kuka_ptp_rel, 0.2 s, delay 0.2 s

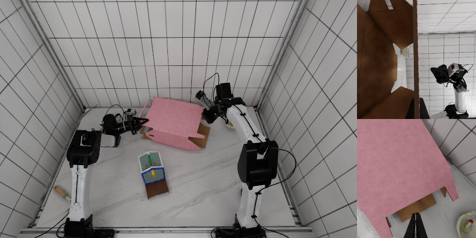R joints 7 113 105 -47 -20 -35, 497 -184 209, 49 42 -76, 72 -68 10, 0. L joints -3 142 83 64 70 -95, 529 120 123, 31 -95 0, 0 0 100, 3. Camera -130 -64 898, 66 1 -75, 0 -100 -1

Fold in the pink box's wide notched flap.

R: PTP_REL {A1 1.08, A2 1.88, A3 -0.13, A4 1.01, A5 1.14, A6 0.74}
L: GRIP(0.0)
